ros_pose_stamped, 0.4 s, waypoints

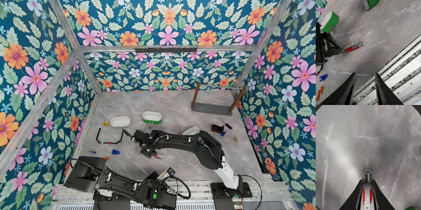R 220 134 39, 21 18 -96, 89 -45 12, 21. L 64 73 76, 64 -16 -75, -64 -66 -41, 40. Camera -114 71 888, 63 0 -78, -2 -100 -1
right_pose: {position: {x: 0.2201, y: 0.1336, z: 0.0391}, orientation: {x: -0.839, y: -0.525, z: -0.139, w: 0.018}}
right_gripper: {position: 0.0210}
left_pose: {position: {x: 0.0635, y: 0.0729, z: 0.0765}, orientation: {x: -0.841, y: 0.409, z: -0.346, w: 0.073}}
left_gripper: {position: 0.0404}

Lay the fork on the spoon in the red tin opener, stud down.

right_pose: {position: {x: 0.2184, y: 0.1328, z: 0.0350}, orientation: {x: -0.839, y: -0.526, z: -0.141, w: 0.016}}
right_gripper: {position: 0.0000}
left_pose: {position: {x: 0.0636, y: 0.0728, z: 0.0767}, orientation: {x: -0.841, y: 0.408, z: -0.347, w: 0.073}}
left_gripper: {position: 0.0405}
